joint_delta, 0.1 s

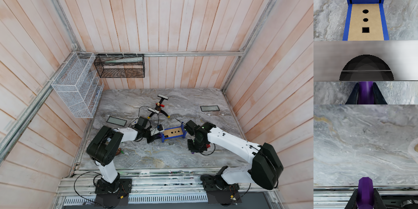R joints 38 79 53 -65 -2 41, 163 -170 78, -4 2 -100, -5 -100 -2, 22. L joints -28 101 45 2 37 40, 288 39 28, 13 -74 -65, -99 -17 0, 20. Camera -117 59 880, 63 -1 -78, -2 -100 0

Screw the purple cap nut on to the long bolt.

R467485540456469417487 L500500500500500500487
